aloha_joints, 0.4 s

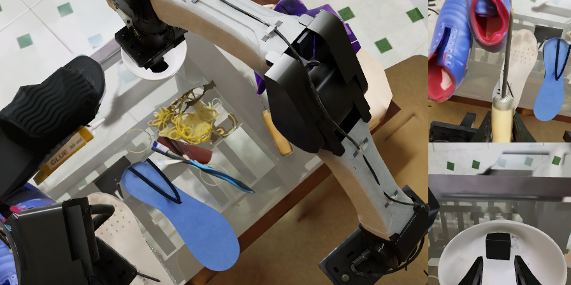R joints 10 136 121 -65 0 8, 497 -142 51, 17 3 -99, 4 -100 -2, 37. L joints -27 77 71 -73 -9 -38, 239 135 168, 24 5 -97, 20 -98 -1, 22. Camera 153 4 746, 21 -17 -96, -64 -77 0
[-0.477, 1.340, 1.235, -1.274, -0.156, -0.660, 0.24, 0.176, 2.380, 2.119, -1.137, 0.002, 0.141, 0.40]

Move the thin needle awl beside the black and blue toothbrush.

[-0.477, 1.340, 1.235, -1.274, -0.156, -0.660, 0.12, 0.150, 2.023, 1.800, -1.144, 0.001, 0.133, 0.41]
